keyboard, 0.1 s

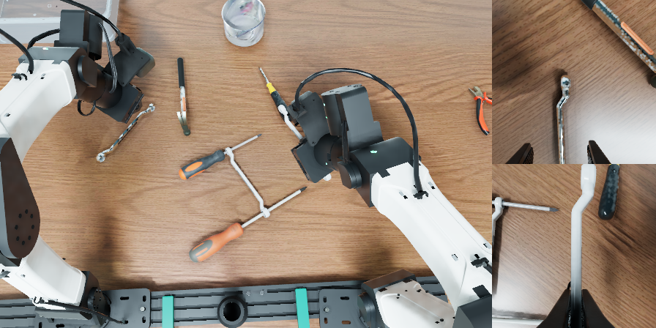R 98 732 300, -31 84 45, 81 -2 58, 8. L -235 755 402, 19 94 28, 82 0 -57, 33. Camera 841, -1 94 34, 100 2 0

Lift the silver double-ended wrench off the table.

R> a2 f12 w4 x8 L> a1 f9
